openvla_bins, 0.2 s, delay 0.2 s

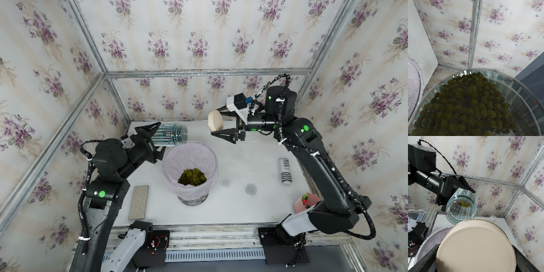R 41 -44 528, -97 -1 22, 12 -88 45, 75. L -150 -7 576, 51 -60 62, -15 -77 -63, 76. Camera 878, 0 -64 -77

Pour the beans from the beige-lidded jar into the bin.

132 131 146 120 140 125 160 124 128 129 133 118 136 161
